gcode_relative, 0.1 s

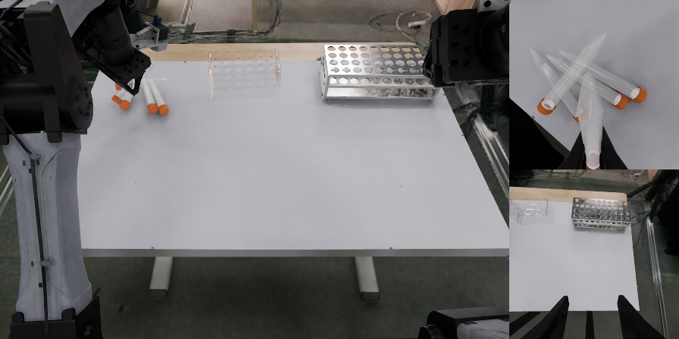R 278 -223 294, 63 -4 -78, 1 -100 6, 56. L 505 261 64, 12 5 -99, -60 -79 -12, 15. Camera -60 9 559, 59 0 -81, 0 -100 0

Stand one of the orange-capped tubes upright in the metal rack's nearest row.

T1 G91 G1 X3.6 Y10.4 Z-4.2 A0.1 B-2.5 C0.0 S55.9
T2 G91 G1 X-1.5 Y-4.8 Z9.6 A-3.1 B0.2 C2.6 S0.0
